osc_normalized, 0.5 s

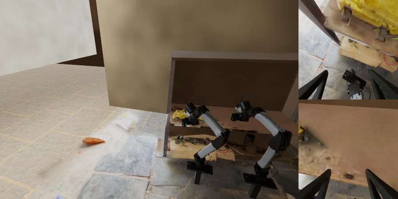R 329 -59 514, 66 19 -72, 26 -97 -2, 80. L 140 356 496, 43 27 -86, 52 -86 -2, 92. Camera -971 384 1232, 87 25 -42, 28 -96 0

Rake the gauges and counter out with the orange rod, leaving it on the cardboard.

[0.043, 0.330, 0.035, 0.029, -0.122, 0.070, -0.57, -0.142, 0.114, 0.000, 0.001, 0.001, 0.241, -1.00]
